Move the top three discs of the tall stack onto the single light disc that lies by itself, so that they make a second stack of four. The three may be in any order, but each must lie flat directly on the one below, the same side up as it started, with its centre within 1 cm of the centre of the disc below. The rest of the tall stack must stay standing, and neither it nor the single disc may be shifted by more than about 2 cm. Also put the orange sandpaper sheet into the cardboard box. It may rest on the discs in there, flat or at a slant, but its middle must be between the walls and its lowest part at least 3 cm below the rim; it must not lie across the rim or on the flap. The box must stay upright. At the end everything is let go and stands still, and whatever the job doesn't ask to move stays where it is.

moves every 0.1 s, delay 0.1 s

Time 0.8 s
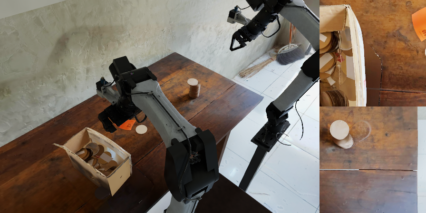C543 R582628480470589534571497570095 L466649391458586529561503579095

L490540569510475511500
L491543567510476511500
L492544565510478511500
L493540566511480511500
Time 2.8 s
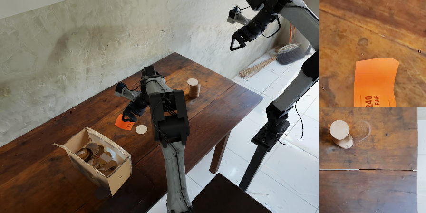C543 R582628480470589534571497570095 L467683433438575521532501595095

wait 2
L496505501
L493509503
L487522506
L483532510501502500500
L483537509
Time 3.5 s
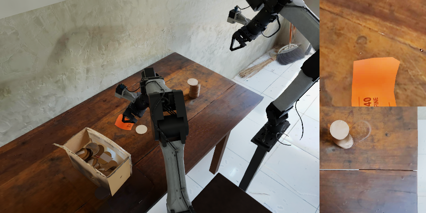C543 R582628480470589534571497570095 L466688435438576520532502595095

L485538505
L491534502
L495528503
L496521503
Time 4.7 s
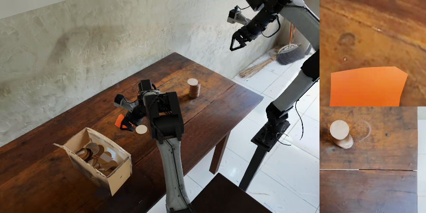C543 R582628480470589534571497570095 L462701437436574522533500594095

L498509496498501498500
L498507496
L498506497
L500506497
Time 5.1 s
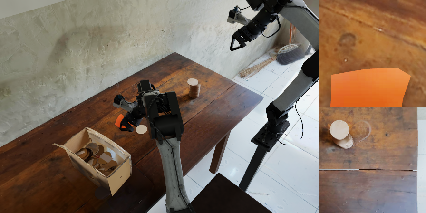C543 R582628480470589534571497570095 L462702437437574522534500594095

L501506497
L501506496
L501505496
L501505496
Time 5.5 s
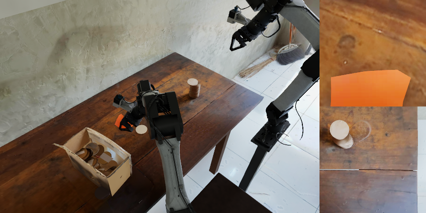C543 R582628480470589534571497570095 L461702437436574523534501594095

L501505496
L501505496
L501505496
L501504496
L501504496
L501505496499500498460
L501505496499500498460
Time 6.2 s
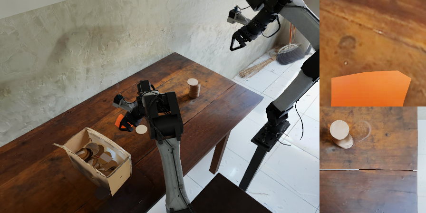C543 R582628480470589534571497570095 L461702437436573522534501594076

L503504497499500498462
L506504500499501497475
L506504500499501497475
L506504500499501497475
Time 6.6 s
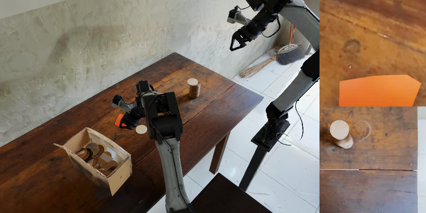C543 R582628480470589534571497570095 L460702437436573522533501594064

L506498500
L506493499
L505476498
L505460496
L501436485497506498490
L497414475496512500490
L491401470494524502490
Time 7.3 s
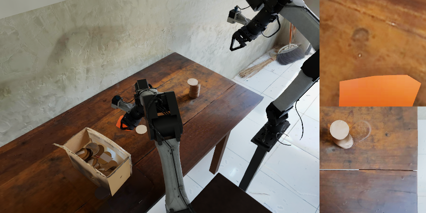C543 R582628480470589534571497570095 L462697430444581518537506593064

L487397470492535504490
L488411471488544504490
L492426471485549504490
L496440470482552504490
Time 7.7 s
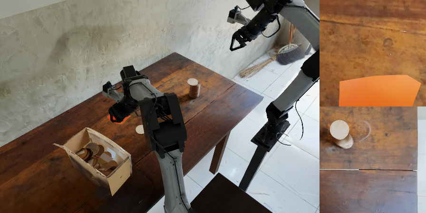C543 R582628480470589534571497570095 L457674419454585526565512575064

L497442471483553504490
L495439471485554504490
L493437469487555505490
L493441463488555505490
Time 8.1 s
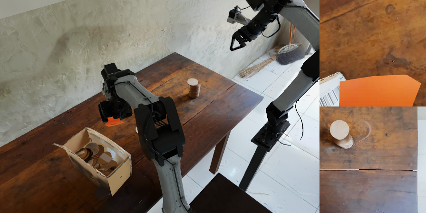C543 R582628480470589534571497570095 L454667407473593524592518534064

L494448458487555504490
L495456453487555504490
L494461449486556504490
L494471447487553504490
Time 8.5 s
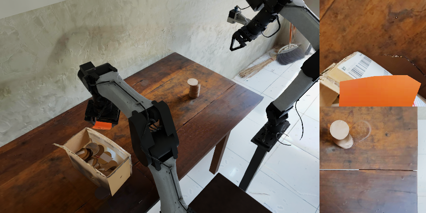C543 R582628480470589534571497570095 L450660391489598518598514486064

L492475446488550505490
L494478458493539506490
L495478470496531507490
L499476485500521508490
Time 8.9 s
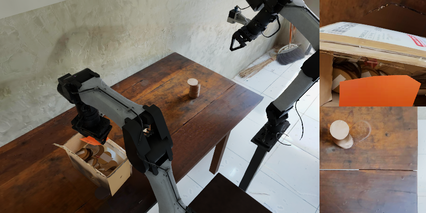C543 R582628480470589534571497570095 L447661376498600509587506451064

L499475495502514508490
L499476500503509509490
L498476501504506509490
L497476501504505509490
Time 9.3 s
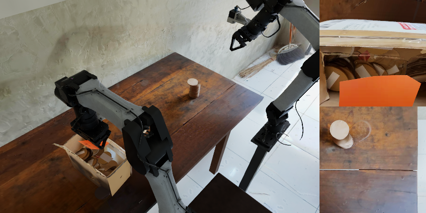C543 R582628480470589534571497570095 L447661374500600508582505444064

L497476501504504509490
L497478501504503508490
L496484502503502507490
L496491503501501505490
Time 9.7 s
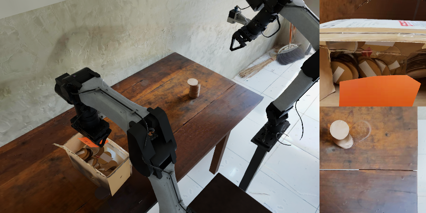C543 R582628480470589534571497570095 L448655374495599512580511441064

L496498503
L497500502
L498501501
L498501502
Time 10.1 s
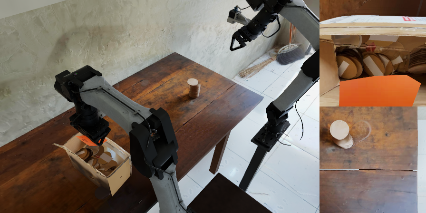C543 R582628480470589534571497570095 L447654373492599511580513441064

L499502502
L499502502
L500503501
L501503501
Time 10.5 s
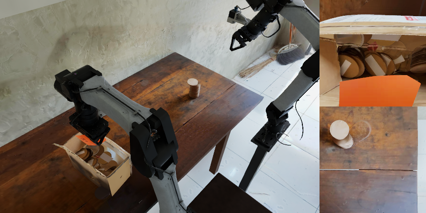C543 R582628480470589534571497570095 L446654374491599512580514441064

L501503501
L501503501
L501503500
L501503500
L501503500
L501508500499500498490
L501514500498500497490
L501528499495500494490
L501540499493499491490
L501548499492499490490
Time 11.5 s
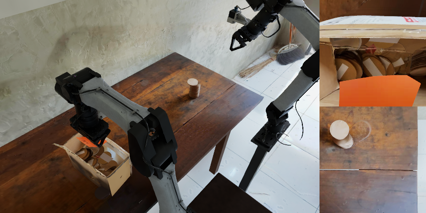C543 R582628480470589534571497570095 L446660374496600508580508441064

L501550499493499491490
L501543499496499495490
L500536499
L499526500
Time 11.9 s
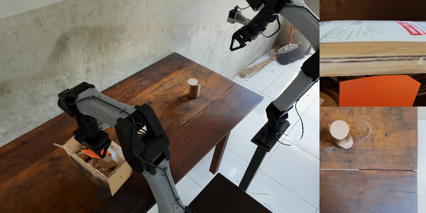C543 R582628480470589534571497570095 L447675373504600501580498441064

L497519502
L497511502
L498508501
L500505499
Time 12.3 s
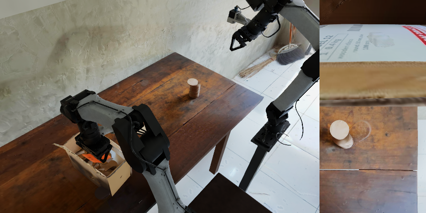C543 R582628480470589534571497570095 L446679374502600503580500441064

L502504498
L502503497
L503503497
L503502497
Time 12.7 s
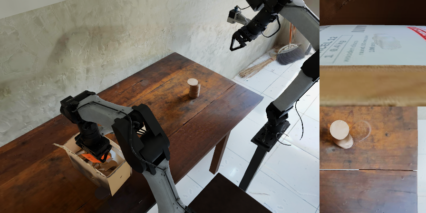C543 R582628480470589534571497570095 L446680374501600503580501441064

L503502497
L503502497
L503502497
L502501498
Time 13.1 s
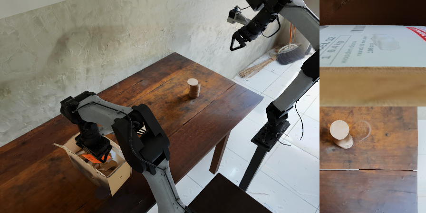C543 R582628480470589534571497570095 L446681374502600502581500441064

hold
hold
hold
R495505501500500500486 L500499499500500500515
R491510502500500500486 L500499499500500500515
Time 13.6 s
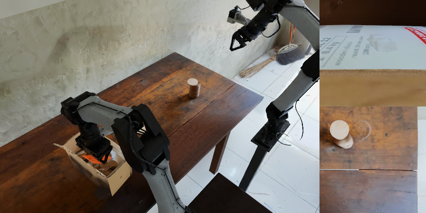C543 R582628480470589534571497570088 L447681374503600502581499441065

R478524504500499500492 L500499500501500500513
R466535507501498501500
R454546511502498502500 L500492500
R446550516503499504500 L501486501
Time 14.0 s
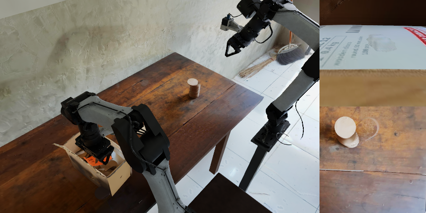C543 R574640479470591529567498574081 L447681373503600502581499441077

R439553520504499505500 L500467501
R436553522505499506500 L498449502
R440546522506500506500 L496434498505500506500
R445540521506501506500 L498430492507500510500
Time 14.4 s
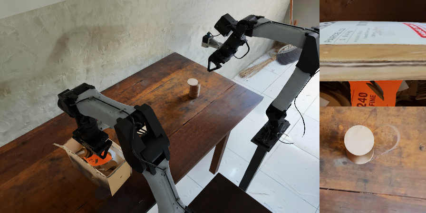C543 R557661482469592526563499577081 L445668375499600505581504441077

R458526518506502506500 L498434483511501516500
R469516515505503506500 L493432478516501523500
R482506510504503505500 L489443480515501521500
R490501507503502503500 L487460487511501517500
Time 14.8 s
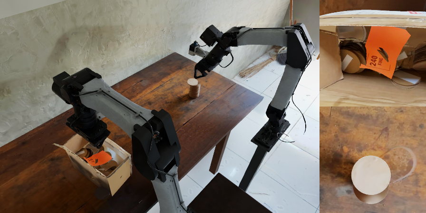C543 R547668486466589529564499577081 L445648369483597517580524444077

R495501504502502501500 L486482498506502510500
R497502502 L488495503503502505500
R498503501 L490497503502502504500
R498503501 L491497503502501504500
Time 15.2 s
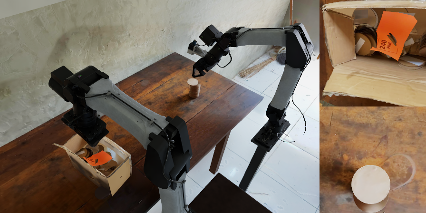C543 R546668486465588531564499577081 L444644368478595521578530444077

R499502501 L491497503502501504500
L491497503502501504500
L493498502502501503500
L495498501
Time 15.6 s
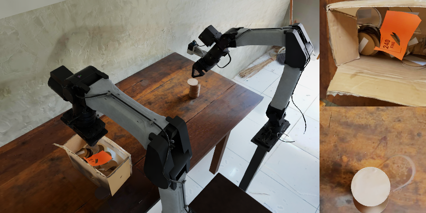C543 R546668487465588532565498576081 L442644368476595522577532444077

L498499501
hold
hold
hold
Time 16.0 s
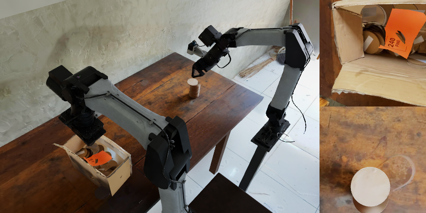C543 R546669487466588532565498576081 L441644369475594523576533444077

hold
R497503502
R493505504
R487514507
R483520510
R484521510
R489520509502500503500
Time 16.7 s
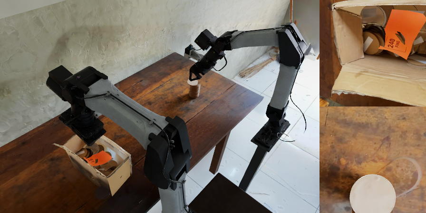C543 R542676488467590530565498576081 L441644369476594523576533444077

R493515506502500503500
R495511505502500503500
R495507505502500503500
R496506504
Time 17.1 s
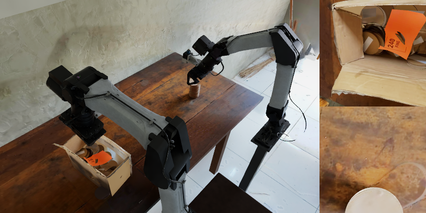C543 R541682489466589531565498576081 L441644369476594523576533444077

R497504503
R497503503
R498501503
R499500502
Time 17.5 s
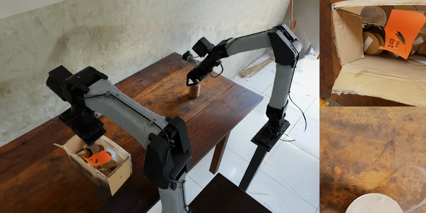C543 R541683489465588532565498576081 L441644369476594523576533444077

hold
hold
hold
R500500501500500500466
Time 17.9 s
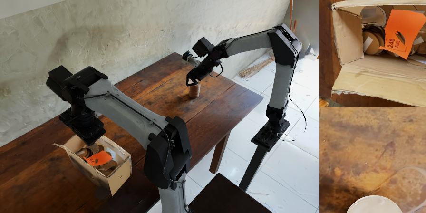C543 R541683490465588532565498576081 L441644369476594523576533444077

R500500501500500500466
R500500501500500500483
hold
hold
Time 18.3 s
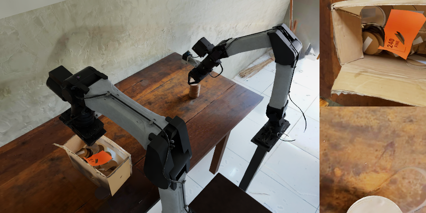C543 R541683490465588532565498576051 L442644369476594523576533444077

hold
R500496500500500500506
R500492500
R500483500
R499473500
R490459490500499500500
R482450480500498500500
R469459460500493500500
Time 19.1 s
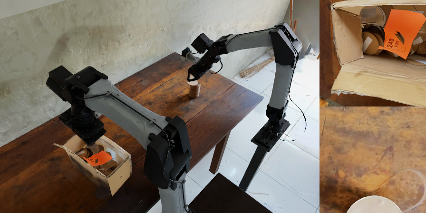C543 R537675489465588532564498577051 L442644369476594523576533444077

R461474445500489499500
R460494438499485498500
R458506439499483497500
R456513444499481498500
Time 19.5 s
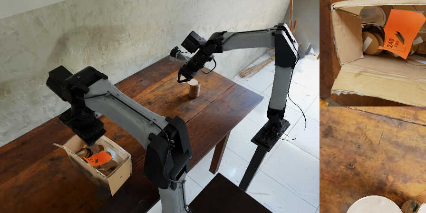C543 R522670469459588524549498587051 L442644369476594523576533444077

R453514446500479499500
R450513445500478501500
R446511444501477503500
R444512443501477503500
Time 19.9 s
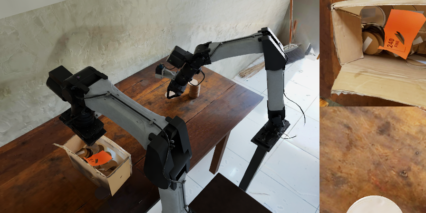C543 R507678451458590515529498596051 L442644369476594523576533444077

R444514443500478503500
R450513449500483503500
R457512454500487503500
R470506467500492503500
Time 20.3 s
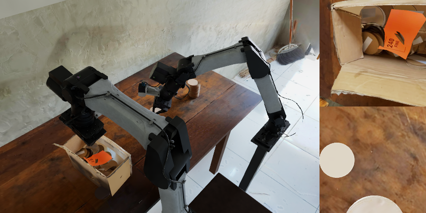C543 R491686434456590506510498600051 L442644369476594523576533444077

R478501477500495503500
R487496488500498503500
R491493495
R494493497
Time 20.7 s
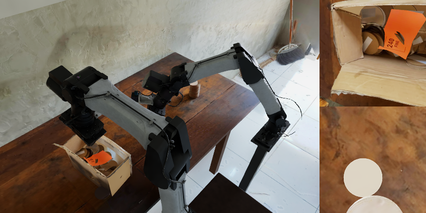C543 R487688429455589505506498600051 L442644369476594523576533444077

R494493497
R494493497
R494493497
R496495497
R498499497
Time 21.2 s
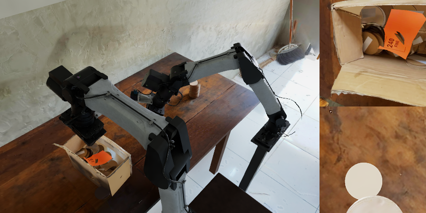C543 R485686429453588505506498600051 L442644369476594523576533444077

R500501498
hold
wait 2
R495502499
R491503497
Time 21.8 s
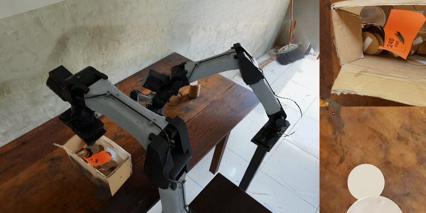C543 R485686428453588504505498600051 L442644369476594523576533444077

R484511495
R481519492
R486525494
R493528496
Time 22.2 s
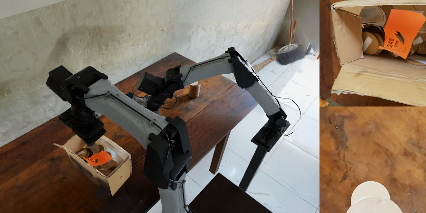C543 R478691426452588504504498600051 L442644369476594523576533444077

R498522500
R498516501
R500513501
R502515501
